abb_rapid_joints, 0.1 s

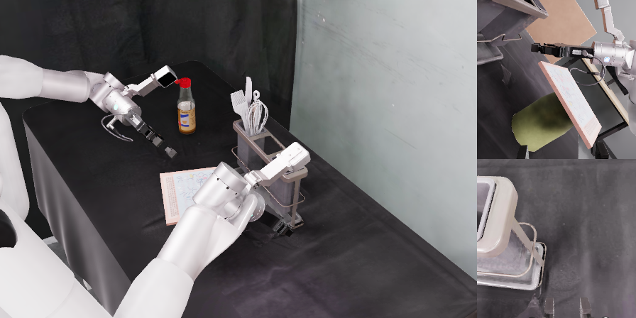R joints 25 21 -28 -97 70 55 -50, 549 -147 86, 66 12 -74, 7 -99 -9, 25. L joints -36 50 54 -64 -74 31 -69, 435 168 126, 15 -98 -11, -56 -18 81, 65. Camera 0 -828 931, 43 66 -61, 85 -53 1
T_ROB_R: MoveAbsJ [24.5,20.6,-27.7,-96.7,69.5,55.2,-50.2], vmax, fine, tool0;
T_ROB_R: g_MoveTo 25.1;
T_ROB_L: MoveAbsJ [-36.4,49.9,54.2,-64.1,-74.4,30.8,-68.7], vmax, fine, tool0;
T_ROB_L: g_MoveTo 64.7;

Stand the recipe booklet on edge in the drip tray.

T_ROB_R: MoveAbsJ [25.6,18.2,-28.3,-93.9,69.8,55.0,-54.1], vmax, fine, tool0;
T_ROB_R: g_MoveTo 24.3;
T_ROB_L: MoveAbsJ [-37.8,48.9,56.5,-64.5,-76.1,32.7,-67.8], vmax, fine, tool0;
T_ROB_L: g_MoveTo 66.2;
